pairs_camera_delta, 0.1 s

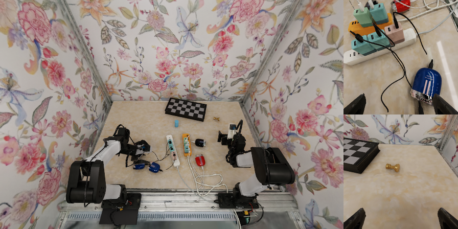R 362 118 936, 8 -51 86, 100 2 -9, 94. L -135 232 833, 76 36 54, -5 86 -50, 84. Camera 890, -1 -64 -77

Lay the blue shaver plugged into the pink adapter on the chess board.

L: position x=+15 y=+34 z=-13 rotation rx=-2.2 ry=+6.1 rz=+12.2 grip=-1
